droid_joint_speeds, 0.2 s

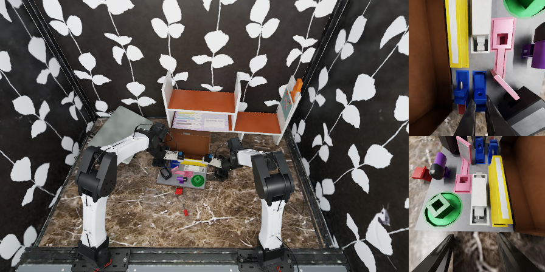R joints 13 117 68 -24 -43 -65, 370 -102 16, 7 72 -70, 100 -10 0, 70. L joints -22 122 93 -49 14 74, 401 98 38, 8 -30 -95, -99 11 -12, 16. Camera -131 -64 882, 65 -1 -76, 0 -100 2

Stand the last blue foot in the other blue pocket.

[0.00, 0.00, 0.00, 0.00, 0.00, 0.00, 0.27, 0.01, 0.14, 0.24, -0.11, -0.07, -0.04, 1.00]
